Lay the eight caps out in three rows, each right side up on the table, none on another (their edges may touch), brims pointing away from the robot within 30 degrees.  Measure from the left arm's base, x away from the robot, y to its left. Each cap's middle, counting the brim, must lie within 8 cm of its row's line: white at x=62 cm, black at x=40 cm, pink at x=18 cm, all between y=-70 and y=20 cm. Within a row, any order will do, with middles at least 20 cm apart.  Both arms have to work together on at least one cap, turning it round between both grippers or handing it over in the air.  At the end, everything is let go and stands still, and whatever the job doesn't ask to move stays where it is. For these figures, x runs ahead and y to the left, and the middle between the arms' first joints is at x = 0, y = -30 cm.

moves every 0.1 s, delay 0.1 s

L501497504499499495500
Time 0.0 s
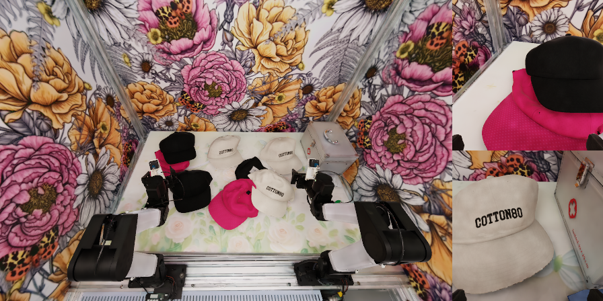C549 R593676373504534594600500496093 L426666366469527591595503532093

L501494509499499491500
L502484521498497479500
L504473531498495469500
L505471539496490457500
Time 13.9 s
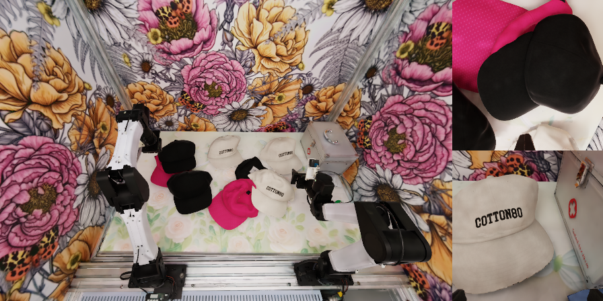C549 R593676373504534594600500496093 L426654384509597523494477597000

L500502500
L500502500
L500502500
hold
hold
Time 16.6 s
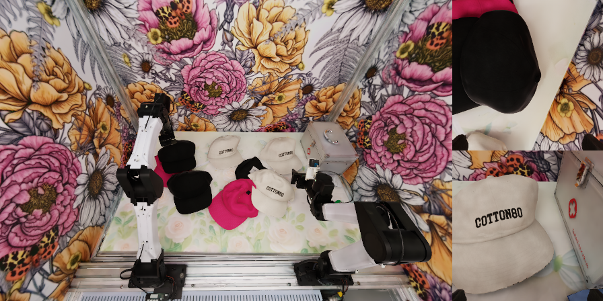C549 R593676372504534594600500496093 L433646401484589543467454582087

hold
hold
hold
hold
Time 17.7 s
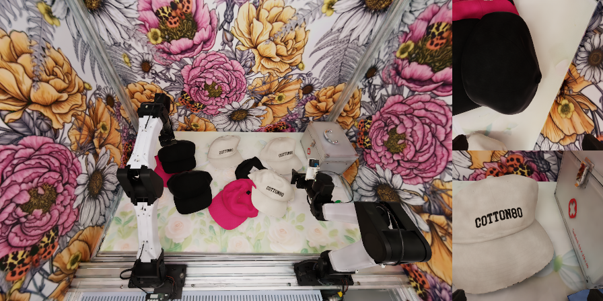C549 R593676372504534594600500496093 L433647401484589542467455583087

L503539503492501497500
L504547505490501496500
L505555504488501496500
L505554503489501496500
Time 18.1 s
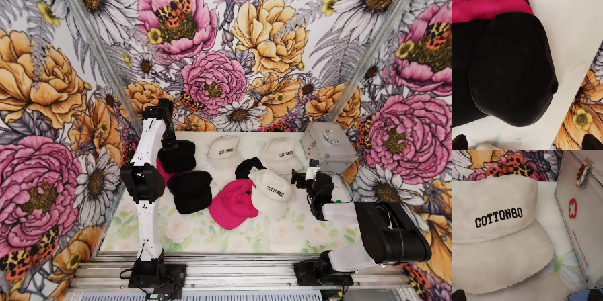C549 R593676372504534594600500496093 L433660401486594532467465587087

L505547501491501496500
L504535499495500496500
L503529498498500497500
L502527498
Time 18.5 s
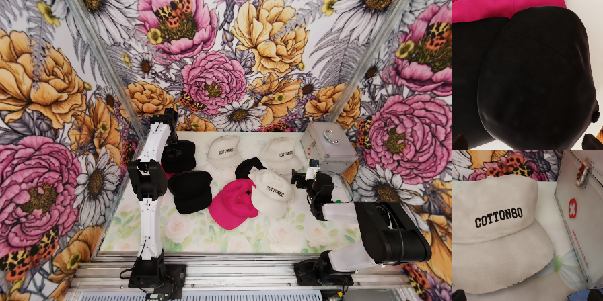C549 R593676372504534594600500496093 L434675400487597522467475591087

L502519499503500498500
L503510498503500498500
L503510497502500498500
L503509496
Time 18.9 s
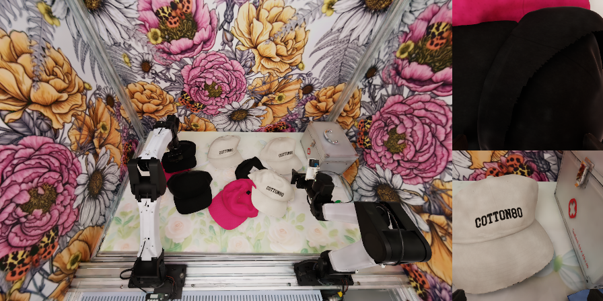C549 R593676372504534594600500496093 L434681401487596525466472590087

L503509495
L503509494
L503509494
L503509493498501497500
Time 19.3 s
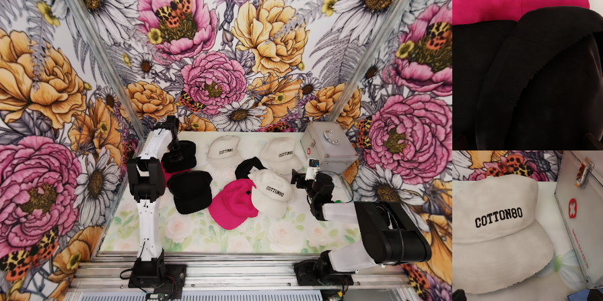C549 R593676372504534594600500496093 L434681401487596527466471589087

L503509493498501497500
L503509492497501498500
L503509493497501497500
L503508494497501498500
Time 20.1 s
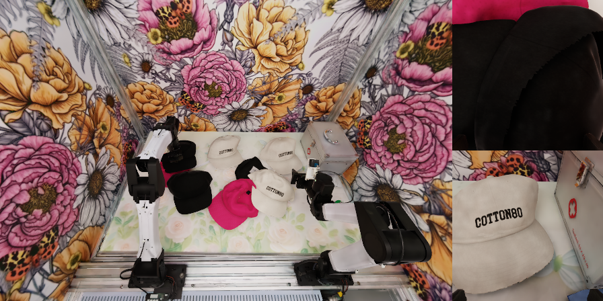C549 R593676372504534594600500496093 L434681401487595528466469589087

L502508494496501498500
L502508494496501498500
L502508494496500498500
L502508494496500498500
L503508494496501498500
L503507494496501498500
L503509492496501499500
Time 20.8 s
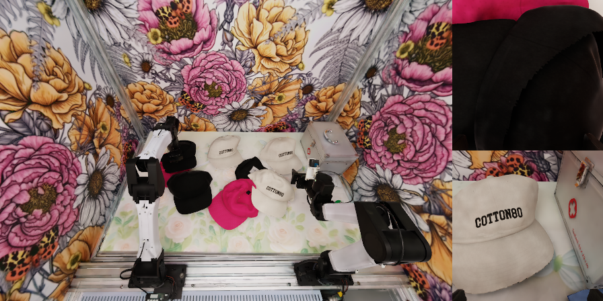C549 R593676372504534594600500496093 L434681401487595528466469589087

L504510489496500499500
L504512487496500499500
L505513485496500499500
L506516483495501499482
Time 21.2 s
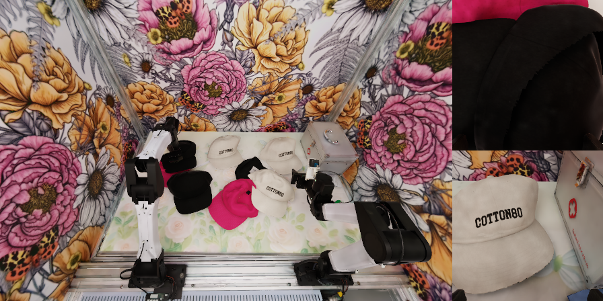C549 R593676372504534594600500496093 L434681401488594530466467588087

L506518481494501499482
L506518480492501499471
L506516481492501500480
L505515484493500501470
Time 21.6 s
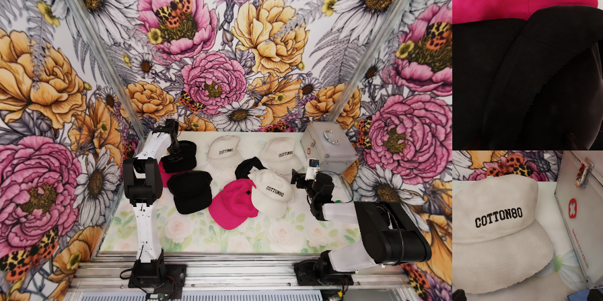C549 R593676372504534594600500496093 L435683399490595530465468588051

L504513487494500501480
L503511490495500501460
L502509493496500501468
L502509493496500502473
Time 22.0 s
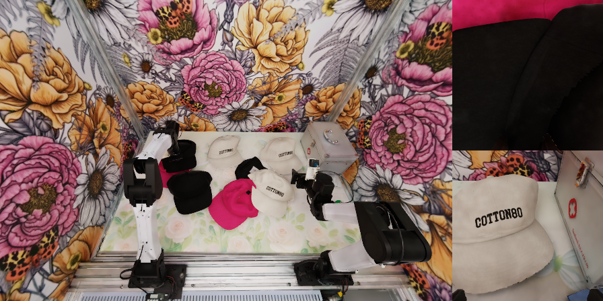C549 R593676372504534594600500496093 L436684397490595529466469589026

L501509492496499502474
L501509492496499501474
L501509492496499501490
L501509492496499501490
L501509492496499501490
L501509492496499501490
L501509492496499501490
L501510492496499501490
L501509492496499501490
L501509492496499501490
L501509492496499501490
L501509492496499501490
L501507492496499501490
L501504492496499501490
L501495491496499501490
L501486490496499501490
L501471488496499502490
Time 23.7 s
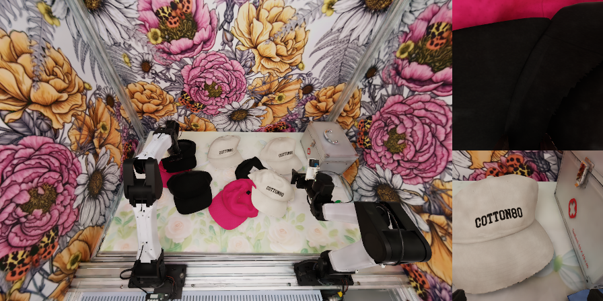C549 R593676372504534594600500496093 L436683397491596528467470589024

L500457487496499502477
L499445490499499503479
L498437495503499503481
L498445498504499503481
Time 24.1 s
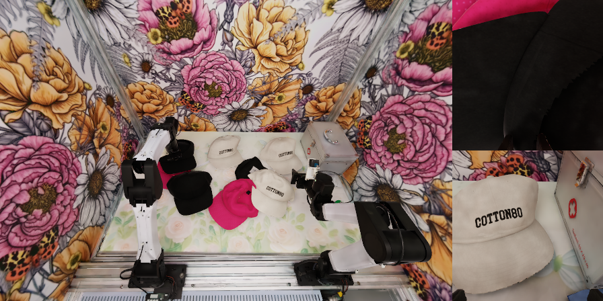C549 R593676372504534594600500496093 L437675393492597521466477591020

L498453498504499503481
L498464500505499503490
L498474502505499503490
L498479504506499503490
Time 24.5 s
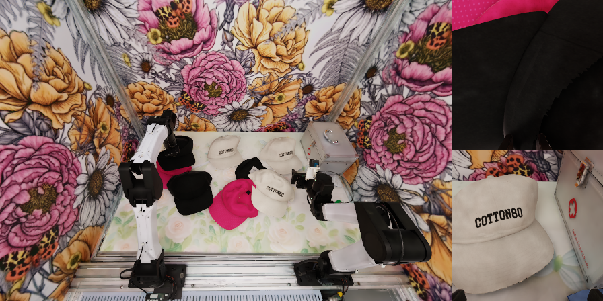C549 R593676372504534594600500496093 L437668390492598519466479592019

L498478507507499503490
L498478508507499504490
L498478508508499504490
L497479509508499504490
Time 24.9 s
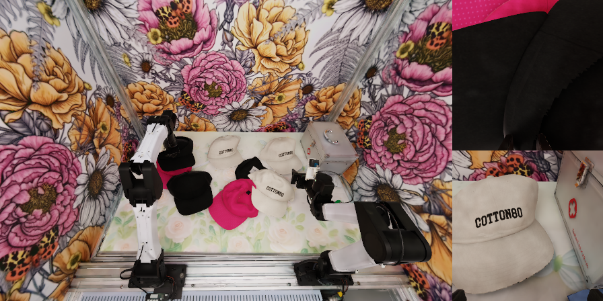C549 R593676372504534594600500496093 L437667390492598519466479592019

L497482507507499503490
L496483506506499502490
L497484505505500501490
L498487504504500501490
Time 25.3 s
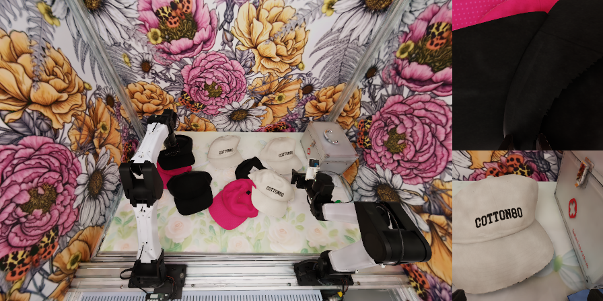C549 R593676372504534594600500496093 L437665391490597522466476591019

L499492502
L499498500
hold
L500503500
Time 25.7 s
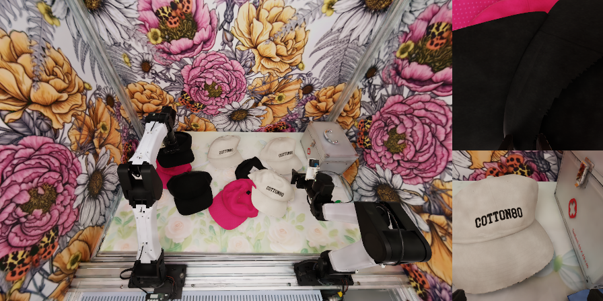C549 R593676372504534594600500496093 L436662392489596525466473590019

L500503500
L500503500
L500503500
L500503500
L500503500
L500503500
L500503500
R497494501497499497500 L497497498499505501490
R495488503494499495500 L495491497499510502490
R487474507487496487491 L487475493499523505490
R478462511482493481491 L482460490500534507490
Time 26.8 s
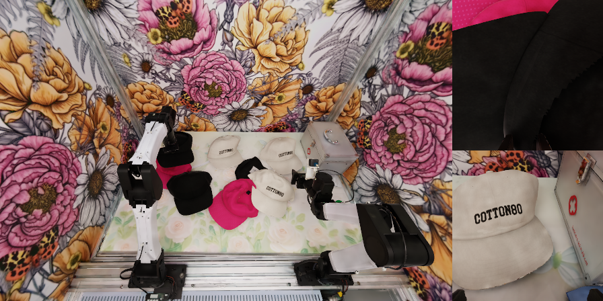C549 R593675373505537593600497496091 L436662392489596525472473592019

R463466510474488473488 L472447480499547510490
R454481504466485466493 L467440471498556513490
R443507497462481461490 L467449455494563514490
R438524493462479458493 L470462444489567515490
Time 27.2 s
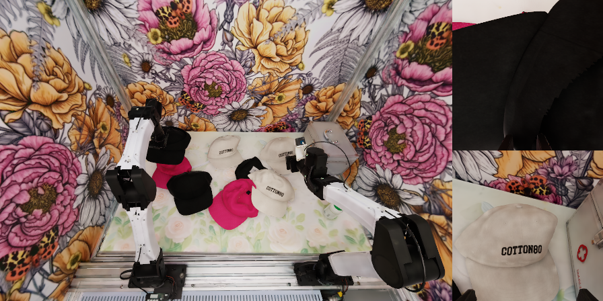C549 R574654382500550587595472516075 L425645386491595530520472594019

R437539489465478458491 L472483431485569513490
R438538490469477459494 L473498425481570511490
R440534492476478463493 L476513421480566506490
R440531495482479466500 L478518424482561502490
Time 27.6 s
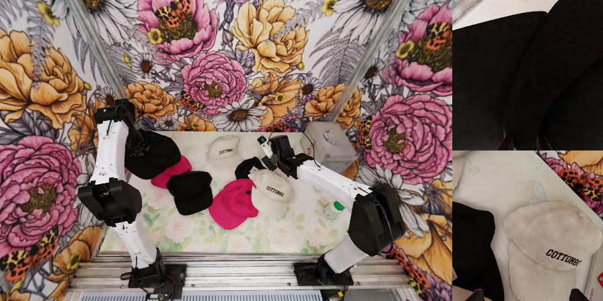C549 R549664382502572569571451550064 L414641364495598519573491567019

R440533496485480469495 L483529425484553497490
R439534497487480470500 L486534427486546493490
R445531498490483473495 L489540429488538489490
R453528498491485475500 L489542433491533486490
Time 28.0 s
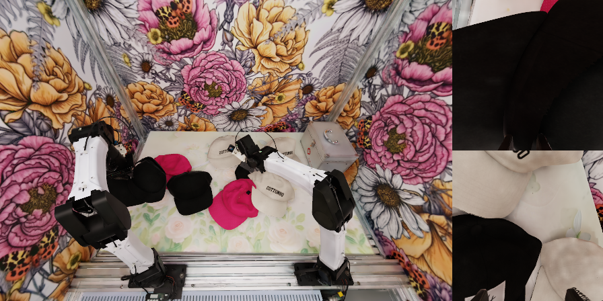C549 R525674383506579561543442569058 L406651338504600499595496532019

R470520496493489480500 L490545439495527484490
R483515497494493483500 L491545444497522483490
R499509495495496487500 L495547458501517486490
R505506496497498491500 L498548471503514488490
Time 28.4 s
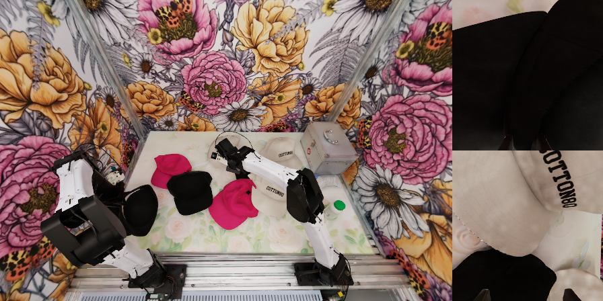C549 R515679384510580559528441576056 L400666317518598488597484516019

R508505494497499493500 L502548487505510492490
R506505495498500494500 L502546498505507495490
R506505495498500495500 L502540505505504496490
R506505496498500495500 L502535505503502496490
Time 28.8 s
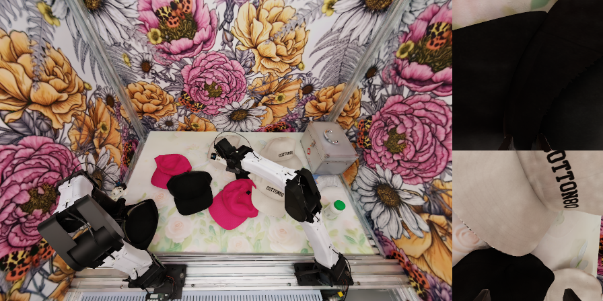C549 R516679383512580558526441576056 L400679313520597489598481507019

R504504496498500496500 L503526504502501496490
R503504497498500497500 L505520501501500495490
R501503498 L507512500501500495490
R499502500 L507511500500499494490
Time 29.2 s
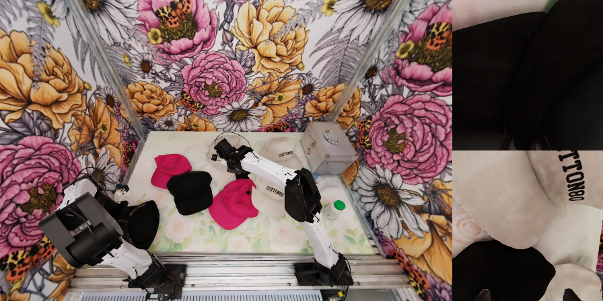C549 R518680382515581557524441577056 L399684314519598490598482506019

R498501501 L507510499500499494521
R498499501 L507509499500499494521
R498498501 L508509499500499494519
R498498501 L510509497499499493500
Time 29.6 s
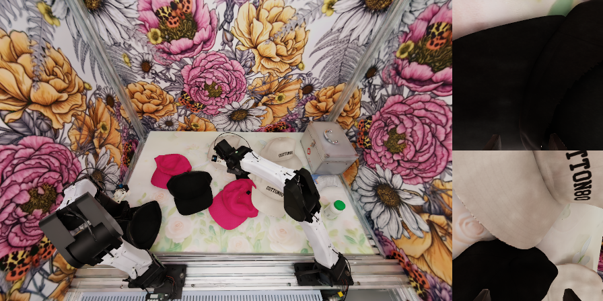C549 R518680382515581556524442578056 L398684314518598491598482506038

R499498501 L510508497499499494500
L508507497498500495500
L506505497498500496500
L504503497
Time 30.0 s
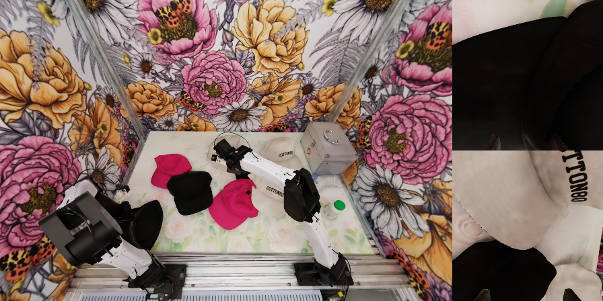C549 R517680382515581557524441577056 L399686314522597492597478507039

L503502497
L503501497
L503501497
L502501497
L502501497
L502500497
L502500497
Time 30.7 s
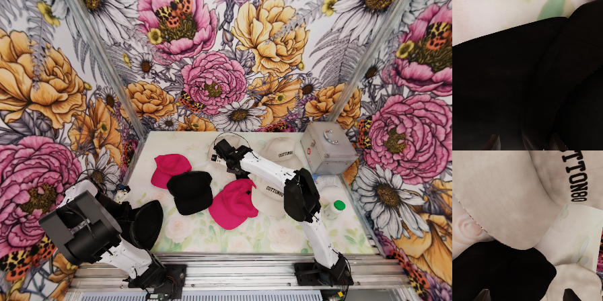C549 R517680382515581557524441577056 L400686314524597492597477507039

L501500497
L501500497
L501500497
L501500498
L501500498
L501500498
L501500498
L501500498
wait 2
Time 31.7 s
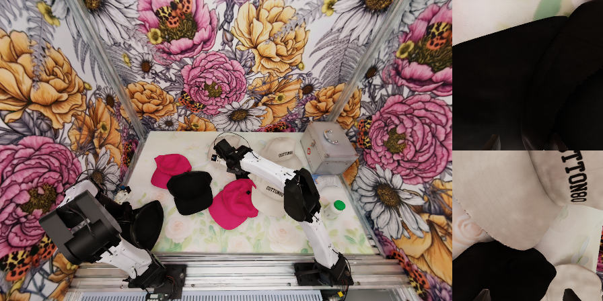C549 R517680382515581557524441577056 L401686314525596491597476507039

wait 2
R498504500501500500500 L498495500
R496507501502500499500 L498491501
R491515503505499499500 L496477501
R486521504508499498500 L493464504
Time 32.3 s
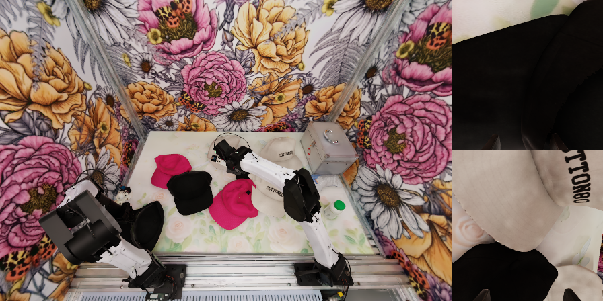C549 R517681382514580558524441577056 L401686313526596489597475507039

R483529506510499498500 L488444508504500504511
R482531509511499497500 L486431510506500506511
R487525516510499498500 L483426514511501512519
R491517522509500499500 L482425517515503518514
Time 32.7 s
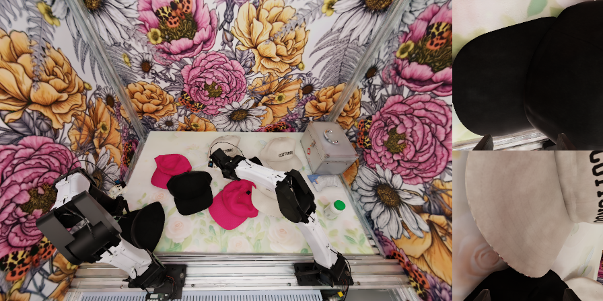C549 R512691383515576564521435573056 L397671315523597489597478506055

R498510526507500499500 L477433526522504528522
R500506527505500499500 L472441535528505535515
R501500526504501500500 L469450542531505539519
R504500523 L465454549534504540512
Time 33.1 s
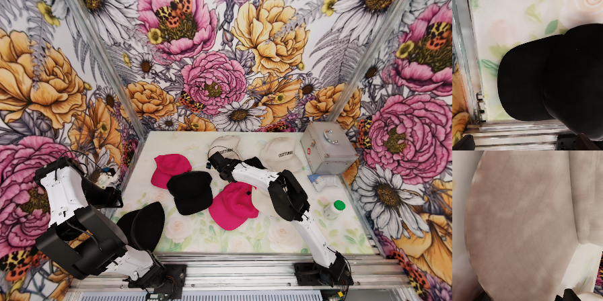C549 R510695389515573567520431570056 L392656321498600507600502500082

R504501514 L467462544530502534511
R502501508 L468465540526500528505
R500500505501499499485 L474467533521500521500
R499499505501499499485 L480469526517500515500
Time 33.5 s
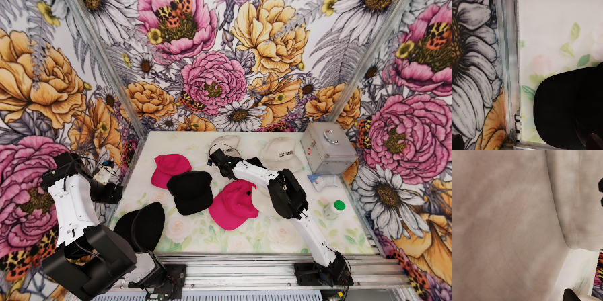C549 R511695391515572567521431569049 L387653327477595523597524499092

R499498505501500500472 L486471521515500512500
R499497505501500500480 L490472518513500510500
R499496505501500501475 L491473516512500509500
R503505499497500500483 L492473515512500509500
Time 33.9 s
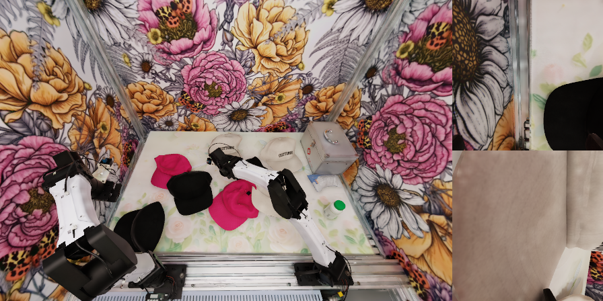C549 R511691394516568571521427565023 L385652329474593525596527500092

R503509496495499499478 L493475514511500508500
R504513493493499499480 L494481512509500506500
R504514492492498499481 L495488509506500503500
R504515491491498499482 L496493506503500501500
